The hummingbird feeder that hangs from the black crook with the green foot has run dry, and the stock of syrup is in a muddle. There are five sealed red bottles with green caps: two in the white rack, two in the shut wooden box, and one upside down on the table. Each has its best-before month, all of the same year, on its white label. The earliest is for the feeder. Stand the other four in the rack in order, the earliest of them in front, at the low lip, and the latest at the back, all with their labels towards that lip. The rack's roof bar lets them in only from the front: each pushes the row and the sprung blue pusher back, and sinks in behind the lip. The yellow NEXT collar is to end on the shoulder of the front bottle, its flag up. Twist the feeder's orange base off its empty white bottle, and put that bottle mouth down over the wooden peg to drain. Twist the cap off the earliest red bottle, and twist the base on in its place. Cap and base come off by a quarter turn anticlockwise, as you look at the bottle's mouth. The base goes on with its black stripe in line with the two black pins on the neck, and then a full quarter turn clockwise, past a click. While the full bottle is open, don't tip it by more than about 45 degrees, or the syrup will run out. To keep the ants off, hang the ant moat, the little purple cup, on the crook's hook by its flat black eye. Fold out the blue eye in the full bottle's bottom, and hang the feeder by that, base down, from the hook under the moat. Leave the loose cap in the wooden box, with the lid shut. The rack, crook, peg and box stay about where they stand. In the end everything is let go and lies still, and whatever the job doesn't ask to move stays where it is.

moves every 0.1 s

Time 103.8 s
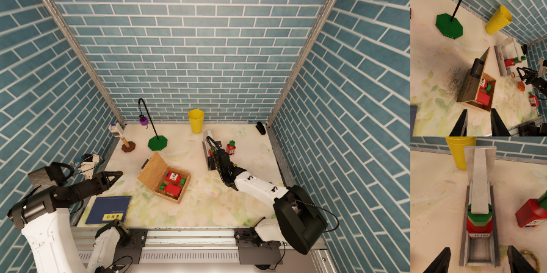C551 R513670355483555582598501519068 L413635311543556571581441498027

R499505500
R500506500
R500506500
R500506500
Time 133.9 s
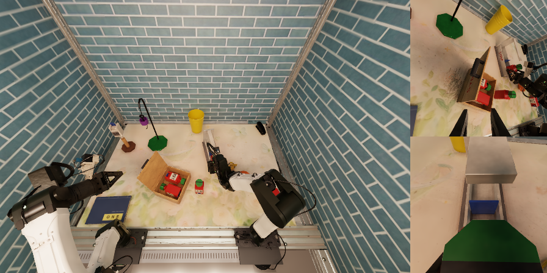C551 R512687358480557580598503522064 L413635311542556571581441498026

R503495502
R503495502
R503495502
R502495501
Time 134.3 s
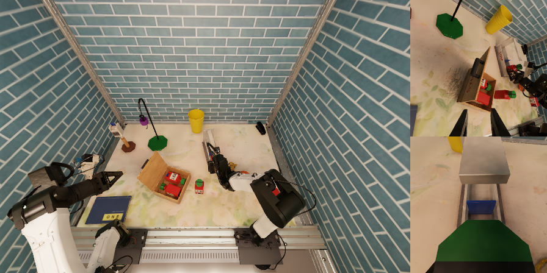C551 R513687358482557580598502520064 L413635311542556571581441498026

R501495501
R500496501
R499497500
hold
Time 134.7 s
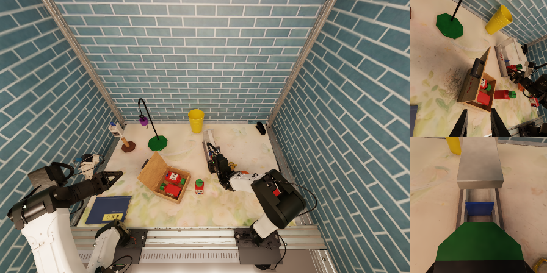C551 R513686358483556581598502520064 L413635311542556571581441498026

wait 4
R504495486499500499500
R509490473497500498500
R512488465496501497500
R514485461496501496500
